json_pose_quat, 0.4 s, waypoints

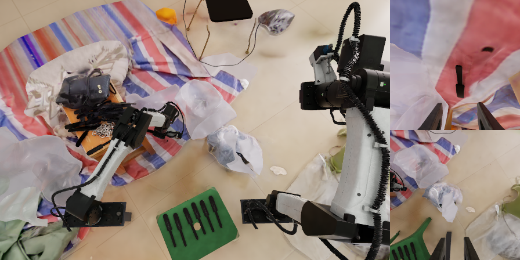R 276 -352 309, 47 0 -88, 2 -100 1, 20. L 439 145 -308, 20 24 -95, -94 33 -11, 40. Camera -33 -48 837, 38 0 -92, -2 -100 -1
{"right": {"position": [0.276, -0.352, 0.309], "rotation": [0.004, 0.970, 0.010, 0.243], "gripper": 0.020}, "left": {"position": [0.439, 0.145, -0.308], "rotation": [0.153, -0.576, 0.802, 0.039], "gripper": 0.040}}

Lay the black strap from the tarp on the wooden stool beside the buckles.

{"left": {"position": [0.445, 0.147, -0.348], "rotation": [0.162, -0.575, 0.801, 0.040]}}
